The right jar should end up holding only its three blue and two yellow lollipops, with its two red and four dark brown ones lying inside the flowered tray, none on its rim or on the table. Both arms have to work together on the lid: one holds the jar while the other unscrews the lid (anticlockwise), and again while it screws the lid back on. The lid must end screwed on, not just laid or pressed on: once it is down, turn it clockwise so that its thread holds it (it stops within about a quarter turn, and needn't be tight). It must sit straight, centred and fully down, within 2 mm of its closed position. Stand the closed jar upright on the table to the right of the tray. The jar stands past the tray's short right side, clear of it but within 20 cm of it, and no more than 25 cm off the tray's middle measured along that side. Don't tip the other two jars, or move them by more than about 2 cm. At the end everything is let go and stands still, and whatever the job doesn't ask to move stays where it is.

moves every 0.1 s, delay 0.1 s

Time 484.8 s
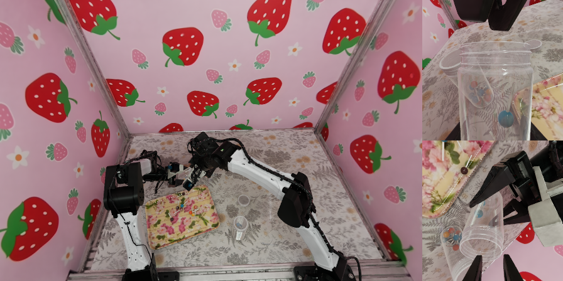C548 R480676364453582533427443536024 L474696368594528516507530405054

hold
R505492491
R511483481
R511494461499499497500
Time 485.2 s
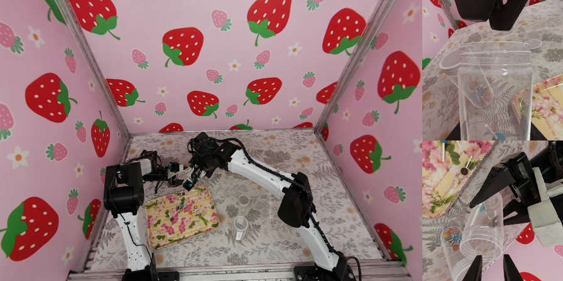C548 R481675363453582532426443537024 L474696368594528516507530405054

R507506444498498496500
R487534448495495491500
R470555462493493488500
R463571478491493485500
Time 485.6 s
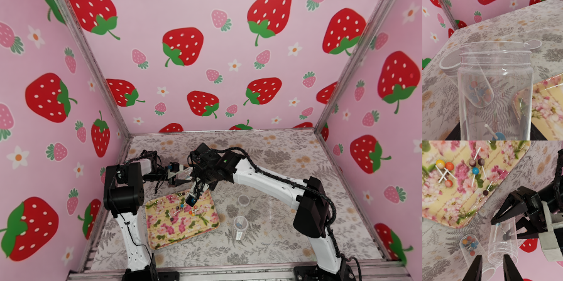C548 R476679344455586525420449530024 L474696368594528516507530405054

R465585482489493480500
R477578483490494480500
R486563483491495482500
R500540484493497486500
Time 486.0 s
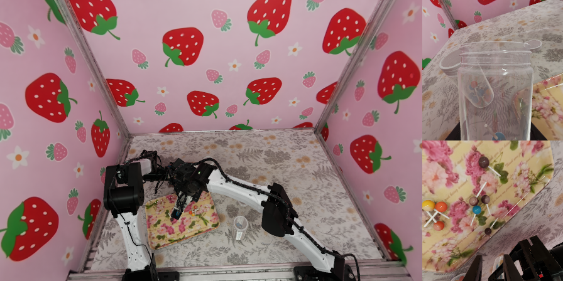C548 R465699340465592516412462529024 L474696368594528516507530405054

R506524489496498490500
R513519492496500491500
R510516495497500493500
R509515497498500494500
